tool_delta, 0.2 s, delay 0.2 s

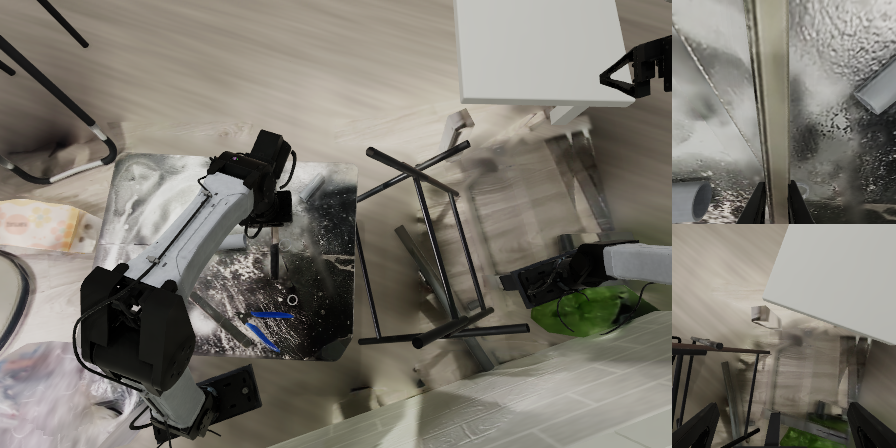R 448 429 340, -16 88 45, 95 1 32, 95. L -137 705 178, -1 100 -1, 100 1 7, 17. Camera 749, 0 97 23, 100 0 0

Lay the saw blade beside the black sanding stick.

R500500500 L472448475499500478485
